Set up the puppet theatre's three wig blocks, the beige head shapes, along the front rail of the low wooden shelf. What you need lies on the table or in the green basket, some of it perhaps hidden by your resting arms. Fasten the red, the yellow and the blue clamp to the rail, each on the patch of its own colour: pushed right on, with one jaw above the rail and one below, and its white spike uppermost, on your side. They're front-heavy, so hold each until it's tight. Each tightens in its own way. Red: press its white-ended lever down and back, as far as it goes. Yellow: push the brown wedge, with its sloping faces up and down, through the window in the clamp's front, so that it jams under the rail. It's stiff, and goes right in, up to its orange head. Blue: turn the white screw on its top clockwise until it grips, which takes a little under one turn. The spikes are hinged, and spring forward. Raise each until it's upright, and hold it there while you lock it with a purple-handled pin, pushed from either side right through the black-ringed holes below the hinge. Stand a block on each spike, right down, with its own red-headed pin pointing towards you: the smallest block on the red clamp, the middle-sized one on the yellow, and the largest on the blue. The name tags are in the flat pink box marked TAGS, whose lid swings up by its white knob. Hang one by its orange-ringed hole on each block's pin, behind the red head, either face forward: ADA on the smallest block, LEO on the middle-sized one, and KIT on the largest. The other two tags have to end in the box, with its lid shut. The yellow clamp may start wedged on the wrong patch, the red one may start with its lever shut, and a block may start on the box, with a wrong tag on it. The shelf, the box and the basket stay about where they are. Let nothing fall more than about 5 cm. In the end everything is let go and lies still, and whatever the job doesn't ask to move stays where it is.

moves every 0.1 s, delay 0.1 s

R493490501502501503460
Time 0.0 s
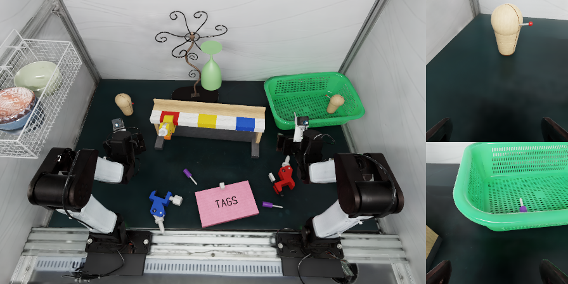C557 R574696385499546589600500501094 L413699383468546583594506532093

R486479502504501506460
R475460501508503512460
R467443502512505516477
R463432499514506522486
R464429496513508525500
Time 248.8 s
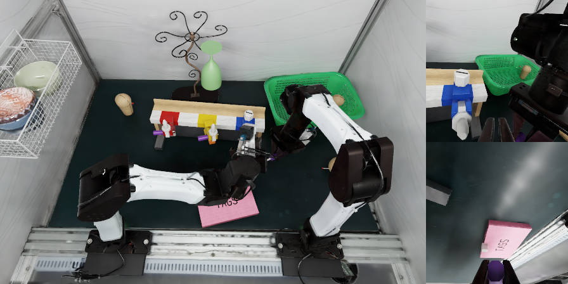C557 R552680352475595481539492408015 L535655350543514589589475461007

R492497537488544502490 L479532505504491514500
R486497529490536502490 L476534510503492518500
R486495516494523502490 L481529513503493516500
R489494507497514502490 L484524516503494514500
R492494502498507502490 L490518517502496511500
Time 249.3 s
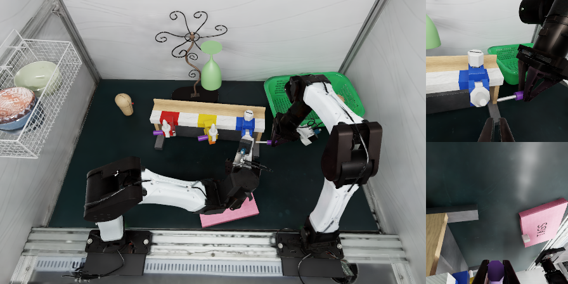C557 R552682364466593483494480402015 L529667350535518592594491466007

R493494502499504502490 L493514516502497508500
R493494501500503502490 L497508516502498505500
R494495501 L500505515502499503500
R495496500 L502503511
R496496501 L503501507
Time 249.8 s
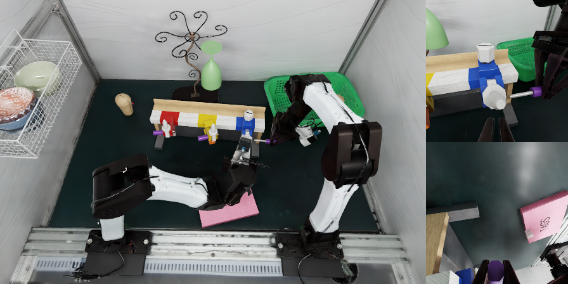C557 R550681365464592484490479403015 L526672355530519594595501470007

R498497501 L504498504
R499498500 L504498503
L504498503
L503498503
L503498503
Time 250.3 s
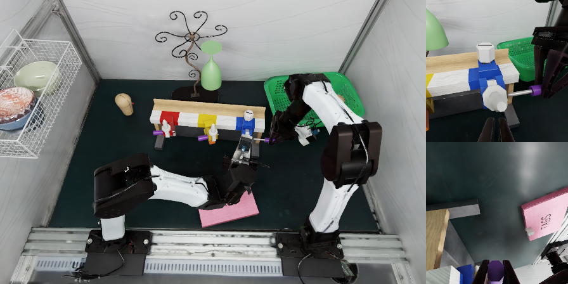C557 R550680365463592485489479403015 L527672356530519594595502469007

L502498503
L502497502
L502497501
L502497500
hold
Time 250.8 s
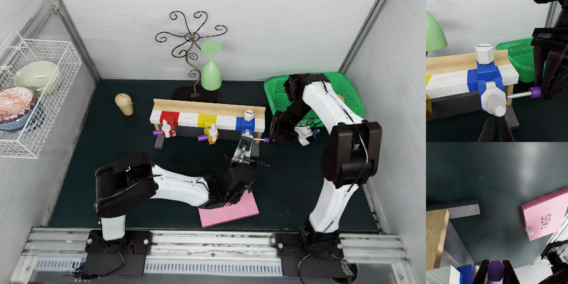C557 R549680365463592485489479403015 L527672357530518594595501469007

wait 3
R498500500 L500497500500500499500
R495500502500498500490 L500493500500500498500
R495500502 L500489501501499497500
R497500502 L500486502501499496500
R499501502 L499482503501499495500
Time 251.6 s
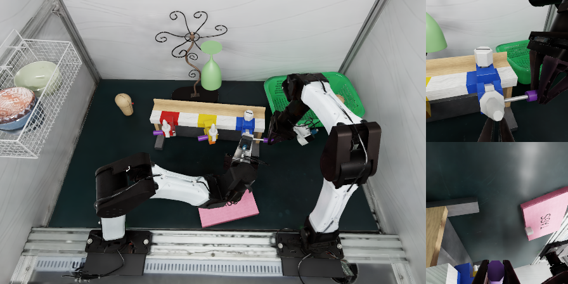C557 R548680365464592484491480402016 L528671357530518594595500469007

R500501502 L497479504502499495500
R500501502 L497479504502499495500
R500501502 L497477507502498494500
R500501502 L497475509502497493500
R500502501 L497476512502497493500
R500503501 L496480513502497494500
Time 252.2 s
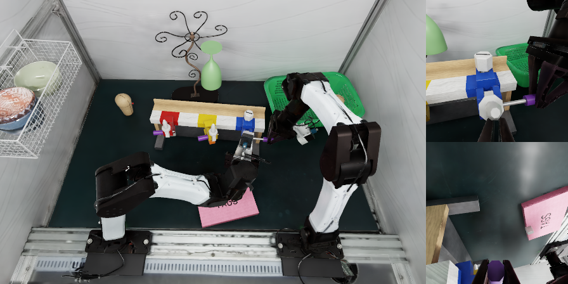C557 R548680365463592485491480402016 L528669358530517594595499470007

R501502500 L496484511501497495500
L496487512501497496500
L496489513501496497500
L496492512501496497500
L496495509501497498500
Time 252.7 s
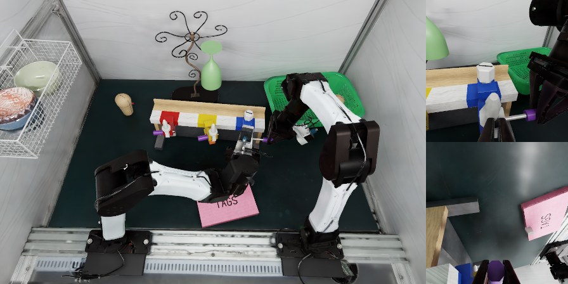C557 R548680365464592484491479403016 L529665361529515595596495471007

L495498507
L495499505
L495499505
L495499505
L495499505
L496499505
L496500504
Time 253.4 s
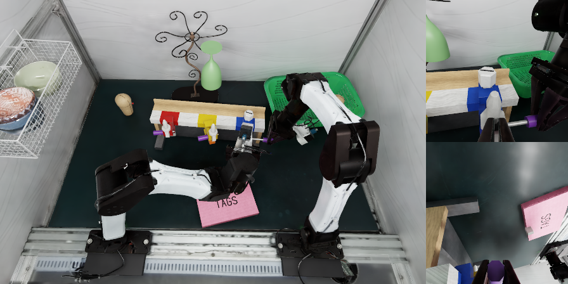C557 R548680365464592484491479403016 L528664362528513595596494472007

L497501502
L498502501
L499502500
L499502500
L499502500
L499502500
L499502500
L499502500
L499502500
L499502500
L499502500
L499502500
hold
hold
L499502500
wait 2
L499502498
L500502497
L500501497
L499502496
L499501496
L499501497
L500501497
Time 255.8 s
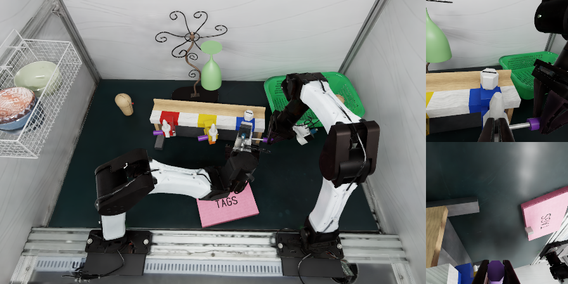C557 R548680365464592484491479403016 L528664363527513595596494473007

L500501497
L500501497
L500501498
hold
hold
hold
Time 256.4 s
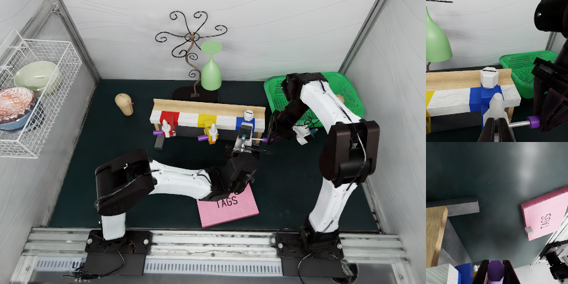C557 R548680365464592484491479403016 L528664362527514595596495474007

R500500501
hold
R497500501
R494500501
R493500502
R490500502
R489500503
R489501503
R487501503
R486502502
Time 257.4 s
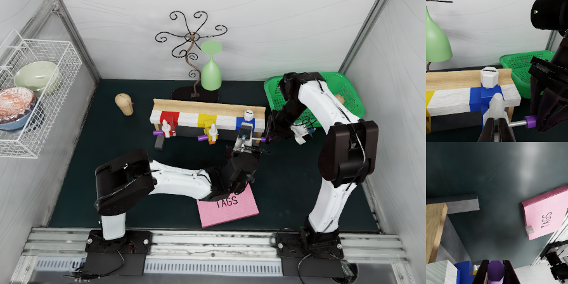C557 R546680366464592484491480402016 L528664362527514595596495474007

R487502502
R487502502
R486502503
R486502502
R484502502
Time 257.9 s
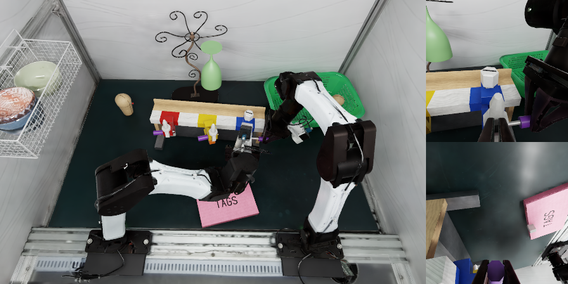C557 R544680366465593485491481402016 L528664362527514595596495474007

R481503502
R481503503
R500500500500500500490 L502499499
R500500500 L503499499
L503499499
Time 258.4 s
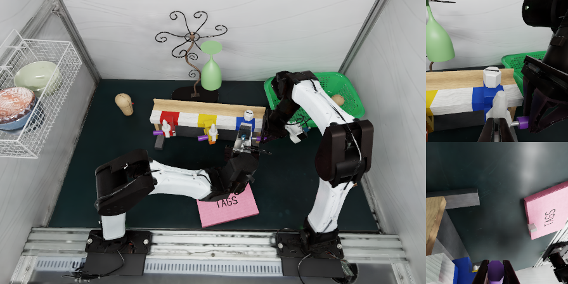C557 R542680366466593485490481402015 L527664362525513596597495475007

L503499499
R501500499 L503499499
R503500500 L503499499
R504500500499501500490 L502499499
R504500499 L502499499
R504500499 L502499499
R504500499 L502499499
R504500499 L502499499
R504500499
R504501500
R504501499
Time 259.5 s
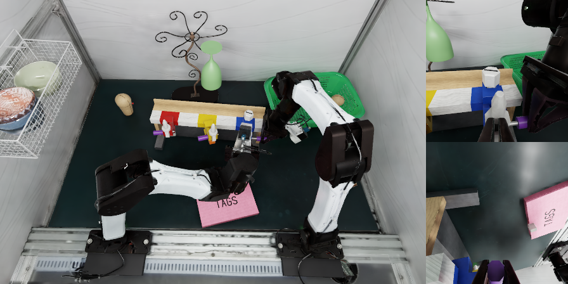C557 R543680366466593485490480402015 L527664362526513596597495475007

R504501499
R503500499
hold
hold
hold
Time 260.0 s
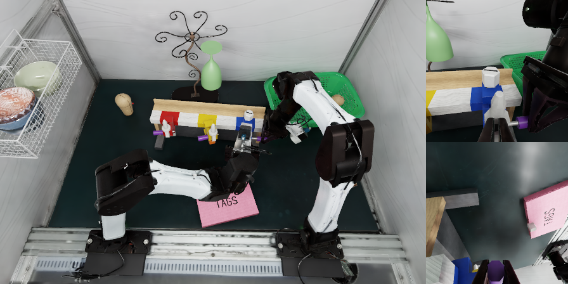C557 R543680366465592485490480403015 L527664362526513596596494474007

R499500500
R495500500
R494500500
R491500500
R488500501500501500490
R487499501
R486498502
R483497503501500501490
R481497503
R482497504501499503490
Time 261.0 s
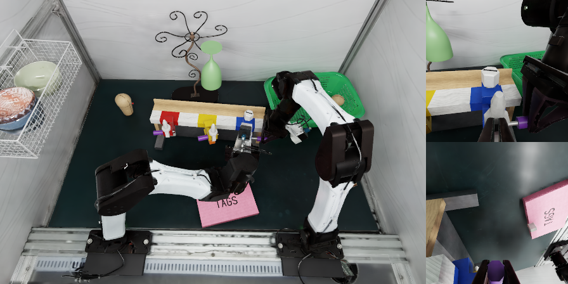C557 R543680366467593484488480403016 L528664362526513596596494474007

R482498504501499504490
R482498504501499504490
R482498504501499504490
R482498504501499504490
R482498504502499504490
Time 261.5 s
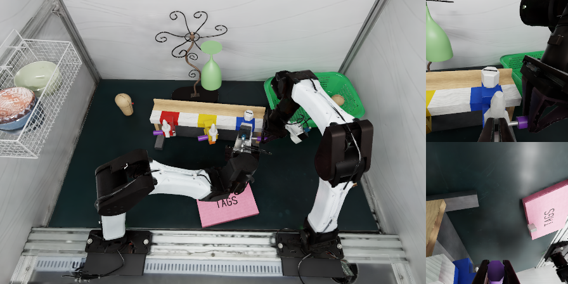C557 R543679366468593484487479403016 L528664362526513596596494474007

R483498504502499505490
R483498504502499505490
R500500500500500500490
R500500500
hold
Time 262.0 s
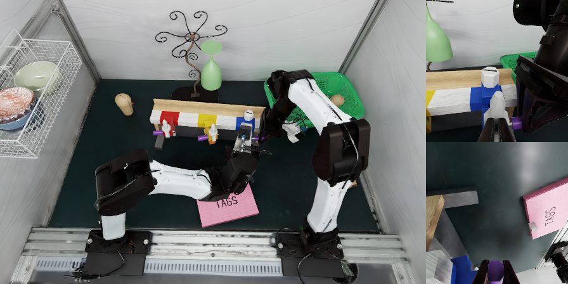C557 R541679366469594484488480403015 L528664362526513595596494474007

hold
R503500500
R505501500
R506502500499502500490
R507502500
R507502500
R507502500
R507502500
R507502500
R505502499
R505502499
R505502499
R505502500
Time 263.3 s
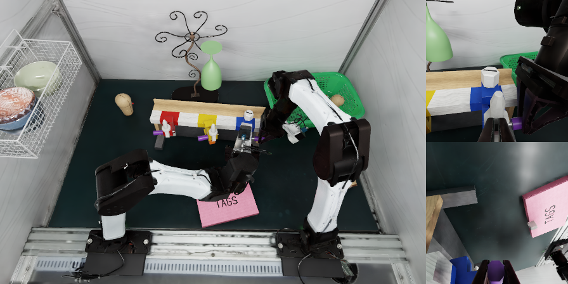C557 R541680366467593483487478403016 L528664362527513595596494474007

R505501500
R505501500
R505501500
R505501500
R505501500
R504501500
R503501500
R503501499
R503501499
R503501500
R503501499
R503501499
R503501499
R503501499
